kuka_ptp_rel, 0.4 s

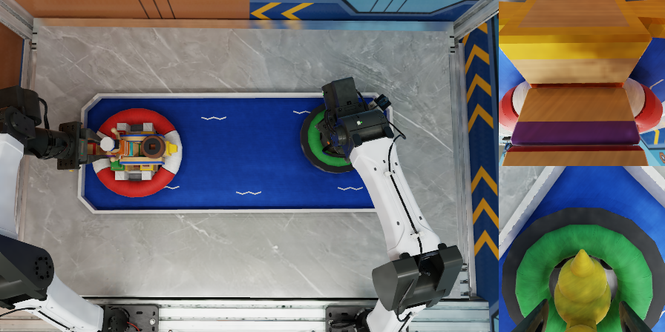R joints 14 127 108 -65 14 62, 453 -234 70, 17 -20 -97, -76 -65 0, 65. L joints 15 129 107 -77 29 -72, 412 334 72, 1 -50 -87, 100 1 1, 31. Camera 301 -10 860, 10 -1 -100, 1 -100 1

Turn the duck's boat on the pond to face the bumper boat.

R: PTP_REL {A1 -0.10, A2 0.21, A3 -0.88, A4 1.41, A5 -0.53, A6 -0.16}
R: GRIP(65.5)
L: GRIP(0.0)
